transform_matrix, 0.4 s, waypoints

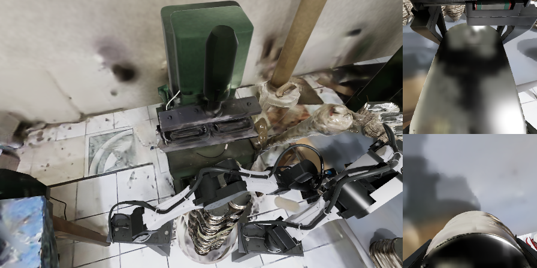R 204 -549 79, -2 -23 -97, -100 -9 4, 83. L 194 -427 72, 9 -91 -41, -100 -10 0, 83. Camera -127 30 842, 56 2 -83, 6 -100 2
right matrix: 0.097 -0.995 -0.019 0.204 -0.970 -0.090 -0.227 -0.549 0.225 0.041 -0.974 0.079; gripper: 0.083
left matrix: 0.044 -0.995 0.089 0.194 -0.404 -0.100 -0.909 -0.427 0.914 0.004 -0.406 0.072; gripper: 0.083

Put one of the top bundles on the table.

right matrix: 0.222 -0.974 0.043 0.235 -0.948 -0.226 -0.223 -0.597 0.227 0.009 -0.974 0.056; gripper: 0.050
left matrix: 0.095 -0.973 0.211 0.204 -0.389 -0.232 -0.892 -0.479 0.916 0.002 -0.400 0.057; gripper: 0.050
